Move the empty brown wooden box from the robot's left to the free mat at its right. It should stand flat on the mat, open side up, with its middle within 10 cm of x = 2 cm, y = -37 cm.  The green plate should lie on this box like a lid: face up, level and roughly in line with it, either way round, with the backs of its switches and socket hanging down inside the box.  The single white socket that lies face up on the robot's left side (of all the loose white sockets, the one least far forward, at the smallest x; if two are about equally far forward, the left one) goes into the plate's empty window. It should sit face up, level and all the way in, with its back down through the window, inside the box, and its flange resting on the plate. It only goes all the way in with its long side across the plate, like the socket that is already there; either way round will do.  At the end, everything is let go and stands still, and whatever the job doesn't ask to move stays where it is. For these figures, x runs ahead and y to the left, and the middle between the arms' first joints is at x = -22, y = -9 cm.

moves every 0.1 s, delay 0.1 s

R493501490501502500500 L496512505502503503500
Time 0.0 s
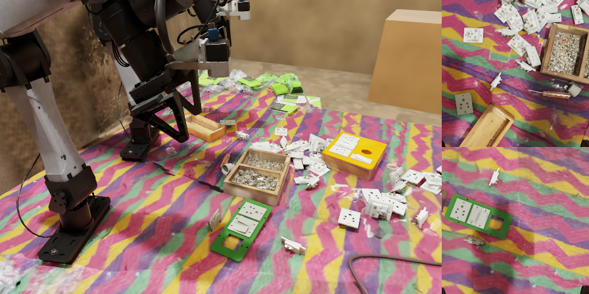C529 R489559368548588494485501401092 L504557490549587495487502401092

R487502480501504500500 L492523510504507506500
R481503471502506500500 L489532515506511508500
R478503470502505499500 L488532516507514508500
R482501479502502498500 L490524511506513505500
R482500480502501498500 L490524511506515505500
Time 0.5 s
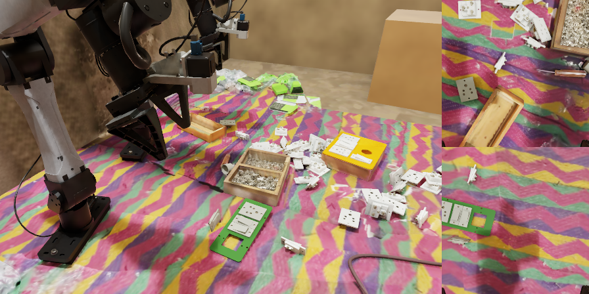C529 R483561356546588490474503404092 L501570495536593497479505402092

R481499478502501497500 L489527513506515505500
R484499480502501497500 L491523512505514504500
R485500479502501498500 L490525513505515505500
R484501476502501498500 L490528515505515506500
R487500477502501498500 L490525513504513506500
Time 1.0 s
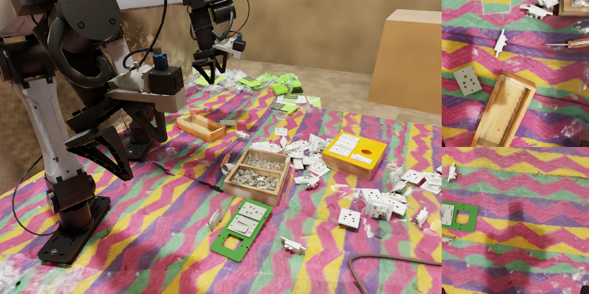C529 R475562346545589489465506406092 L496582499525597498463507407092

R487498476501501497500 L491527514504514507500
R486495473500502496500 L491531516504516508500
R488495476499502496500 L491529514503514508500
R488495475500501496500 L490531514503515508500
R486495472500502496500 L490532516503515508500
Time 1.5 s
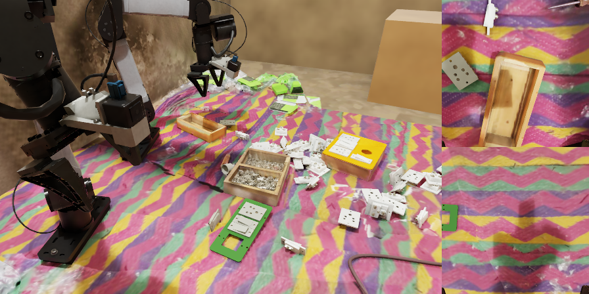C529 R467564334544589489458509410092 L491594505513599498449505414092

R488495474499502496500 L490529514503513508500
R489496476499502496500 L491529513502513507500
R490494478499501496500 L493527511502511506500
R490494478500502497500 L493526510501510506500
R493495481500501497500 L494522508501508505500
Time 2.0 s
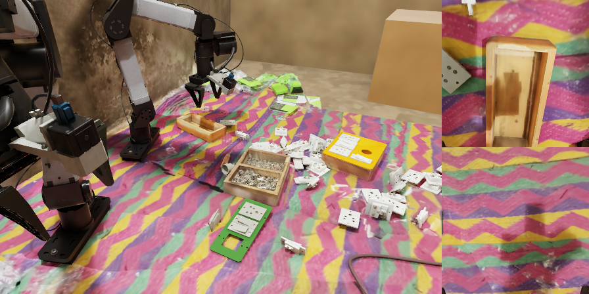C529 R460565323544589487451512414092 L488606509503600500437502423092

R495495485499500497500 L496518506500506503500
R496494488498500497500 L497516504500504502500
R498494491498500497500 L498514503500503501500
R499494492498500497500 L498512503
R499494492499500497500 L498511502
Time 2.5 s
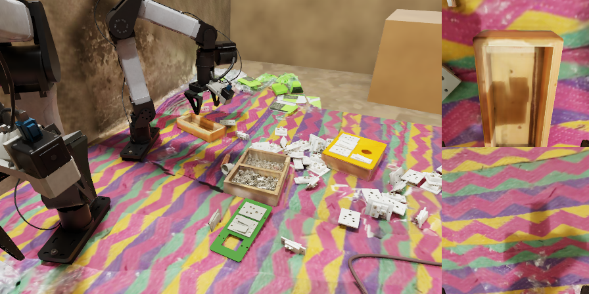C529 R456566318544589487448513415092 L487613511500600501432501427092

R499494491499500497500 L498511502499501501500
R499494491499500497500 L498511502
R500495493499499497500 L499509502
R501494496499499497500 L499506502
R502494498498499498500 L499503501
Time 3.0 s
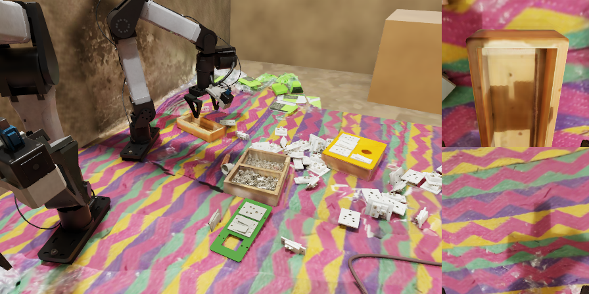C529 R455566315545588486447514416092 L486616511499600501431500427092

R503494498498499498500 L499503501
R503494498498499498500 L499503501
R503494498498499498500 L500502501
R502495499
R502497499
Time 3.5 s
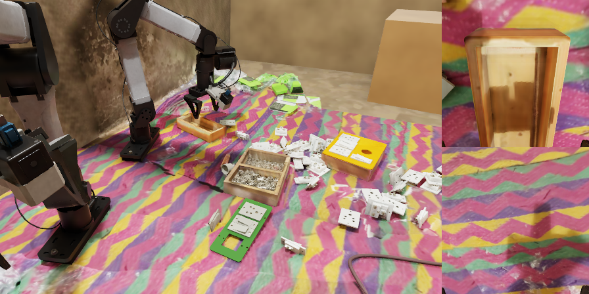C529 R455565315546588486448514416092 L486617512499600500431500427092

R501498499
hold
hold
hold
hold
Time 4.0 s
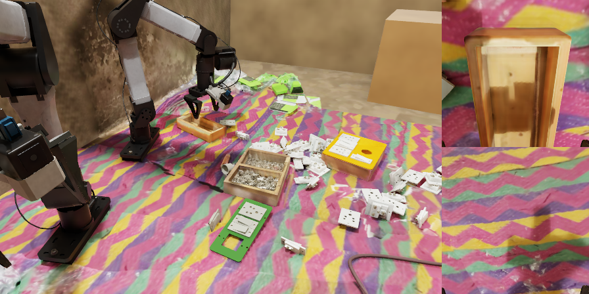C529 R456564314547587485448514416092 L486617512499600500431500427092

L496505502
L492510505
L492516503
L496518500
L498518498
L498518498
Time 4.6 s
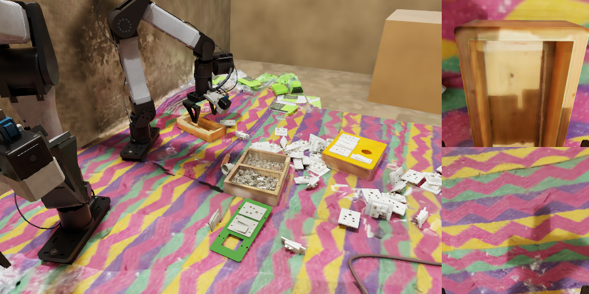C529 R456564314547587486448514416092 L484623513500600501432501427092

L498512498
L498509498
L499509499
L499507499
L498507498
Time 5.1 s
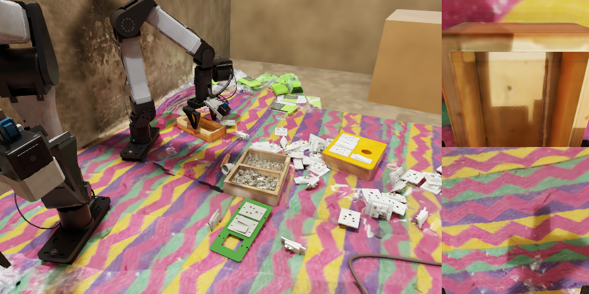C529 R456564314547587486448514416092 L484628513499600501431500427092

L499507498
L499507498
L499507498
L500508499
L500507498
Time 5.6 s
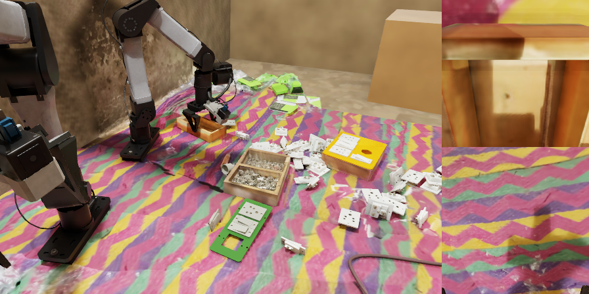C529 R456564314547587486448514416092 L484631513500600501431500427092

L499505498
L499502498
hold
hold
hold
L500500499500501501463
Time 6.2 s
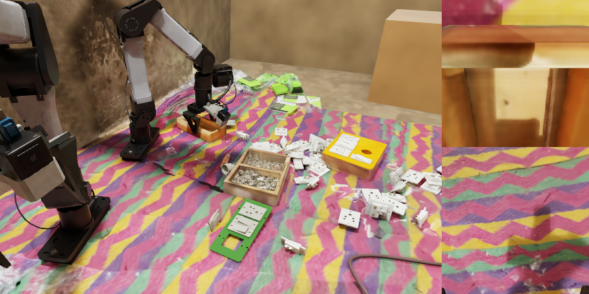C529 R456564314547587486448514416092 L484632513499600501431500427092

L500500499500501501463
L500500499500500500480
L500500499500500500480
L500500499500500500480
L500489499
L500479500
L505465496
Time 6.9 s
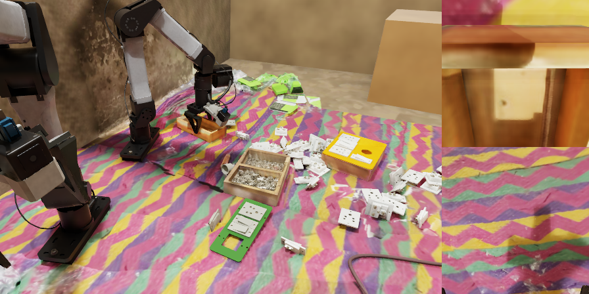C529 R456564314547587486448514416092 L483632512497600499431497427076

L515454494503498495490
L524456485504495492490
L525465475504491493490
L521475475503489495490
L520477473502487495490
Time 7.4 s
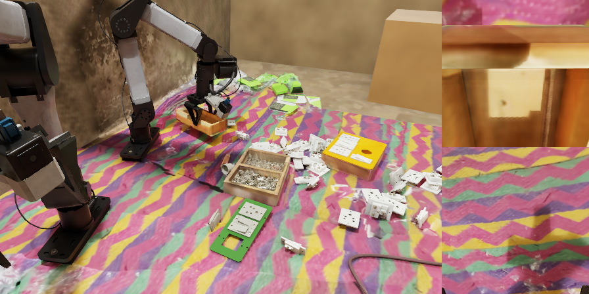C529 R456564314547587486448514416092 L485621504495600499431496428076

L521476471502485494490
L520478473502486494490
L520479471501486495490
L521481468501485495490
L520483470501486496490
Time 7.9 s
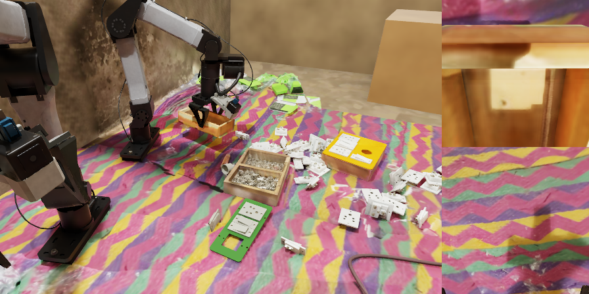C529 R456564314547587486448514416092 L490616491496600500438498421076

L519487468501485497490
L519488466501485497490
L518489469500486497490
L517489468500485497490
L516490464500485497490
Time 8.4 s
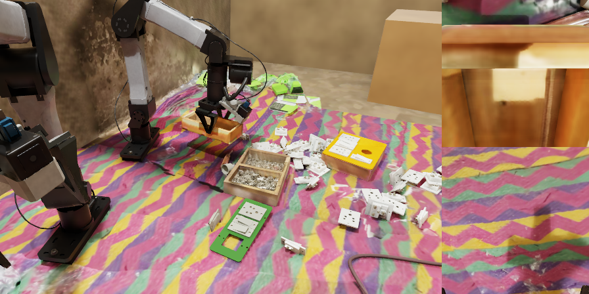C529 R456564314547587486448514416092 L496614477497600501447499415076

L515491466500487496490
L510491465500486496490
L507491462500485496490
L507491465500486497490
L504491465500485497490
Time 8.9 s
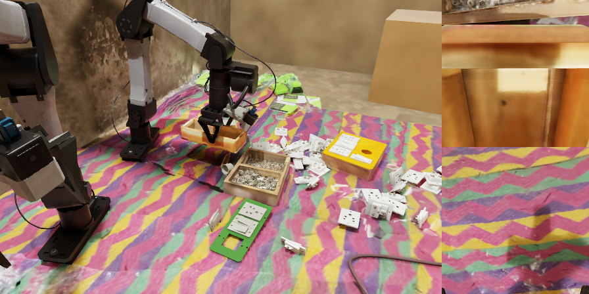C529 R456564314547587486448514416092 L497614462497600501456500410076

L502491462500484496490
L500491465500485496490
L499491464500485497490
L497491463500484497490
L498491466499486497490
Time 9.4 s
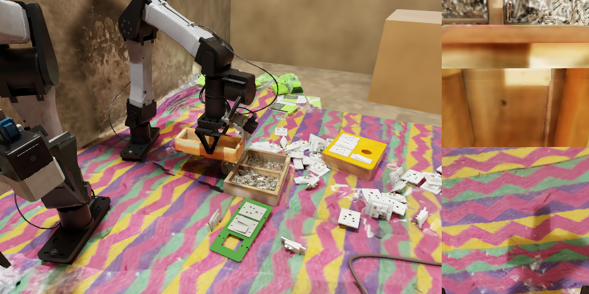C529 R456564314547587486448514416092 L495614448497600502468501405076

L496491465499486497490
L494491462499485497490
L495491465499486497490
L493491464499486497490
L492491463499485497490
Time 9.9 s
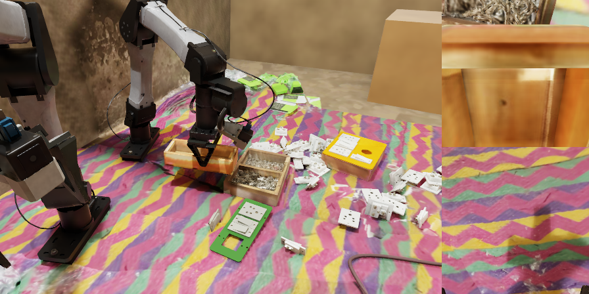C529 R456564314547587486448514416092 L490614433497600502479501402076

L494491466499486497490
L492492464499486497490
L492492462499486497490
L493492465499487497490
L492492464499486497490
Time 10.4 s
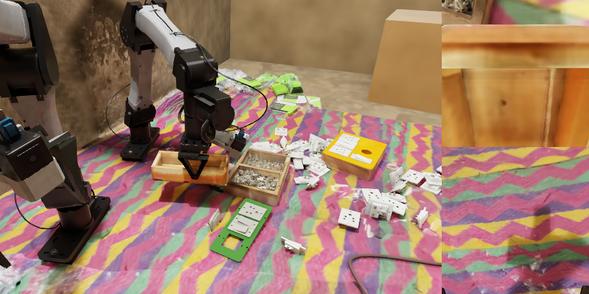C529 R456564314547587486448514416092 L485614419497600502491502400076

L491492462499486497490
L493492465498487497490
L491495464499487497490
L490496463499486497490
L492497465498487497490
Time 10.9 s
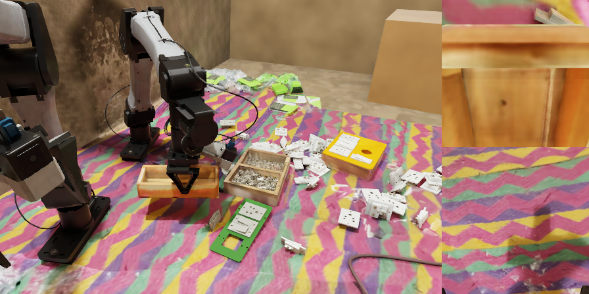C529 R456564314547587486448514416092 L479615405498600502503502400076

L491500465499487497490
L491502463499487497490
L493502466498488497490
L491506467499488498490
L491507465499487498490
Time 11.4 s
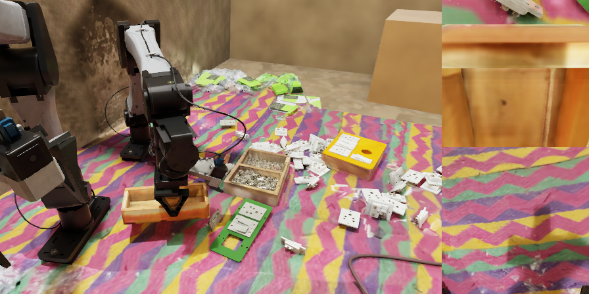C529 R456564314547587486448514416092 L474618391498600502514503401076

L493506467498488497490
L492510473499490498490
L495509478498491498490
L497508480498492497490
L498507482498493498490
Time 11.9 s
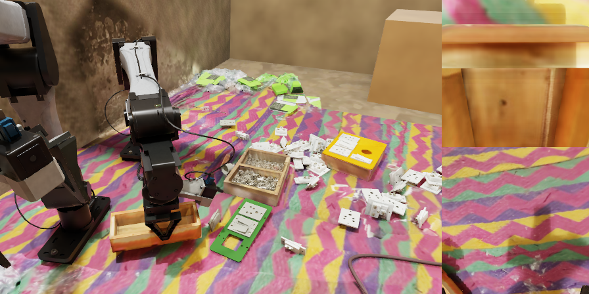C529 R456564314547587486448514416092 L470625382498600504524504403076

L499503482497495497490
L501502486497496497490
L503501489497497497490
L504502491497497497490
L503504493498498498490
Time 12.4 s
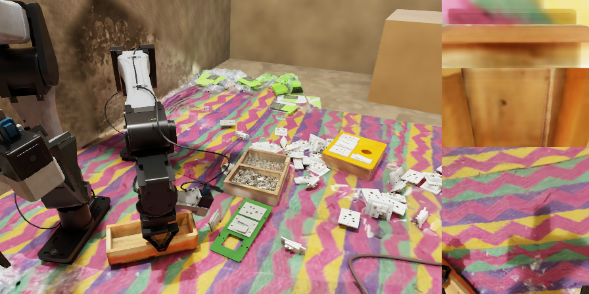C529 R456564314547587486448514416092 L468629378498600503528503404076

L503506495
L502508498
L502506498
L501503499
L501502500
